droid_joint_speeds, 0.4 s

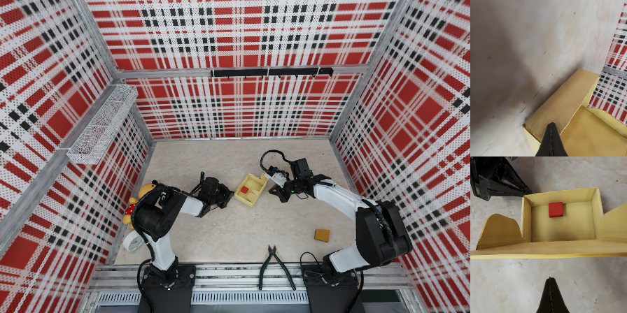R joints 18 87 53 -26 -31 -28, 307 -116 119, 25 62 -74, 83 -53 -16, 0. L joints -28 105 37 31 18 -88, 347 64 40, 53 -62 -58, 51 -31 80, 0. Camera -123 35 884, 64 1 -77, 0 -100 -2

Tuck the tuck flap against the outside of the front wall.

[0.04, -0.05, -0.06, 0.06, 0.01, 0.05, 1.00, 0.00, 0.00, 0.00, 0.00, 0.00, 0.00, 1.00]
